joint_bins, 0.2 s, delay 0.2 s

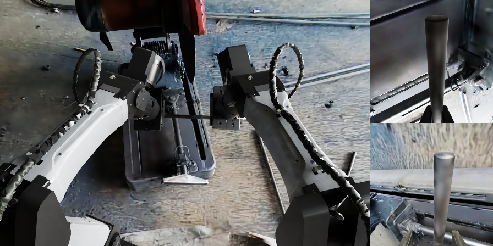R joints 33 113 101 -54 -7 103, 384 66 164, 28 32 -90, -88 -30 -38, 39. L joints 0 80 64 -49 2 -107, 331 205 162, 43 -3 -90, 87 29 41, 10. Camera -3 3 742, 49 19 -85, 36 -93 0

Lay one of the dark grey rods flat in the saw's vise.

128 128 128 128 128 128 109 128 128 128 128 128 128 0
